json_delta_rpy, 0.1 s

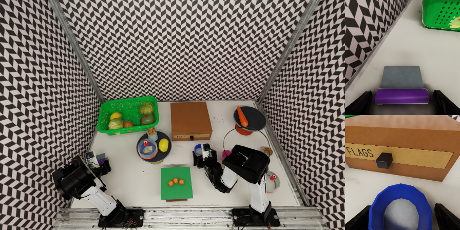R 323 -95 26, 91 22 -34, 24 -97 0, 86. L 269 486 15, 82 26 -51, 30 -95 1, 83. Camera -111 55 892, 63 1 -77, 0 -100 -2

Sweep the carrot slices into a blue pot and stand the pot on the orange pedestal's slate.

{"right": {"position": {"x": 0.2, "y": 0.6, "z": 0.1}, "grip": 0.90}, "left": {"position": {"x": 0.2, "y": 0.4, "z": 0.2}, "grip": 0.88}}
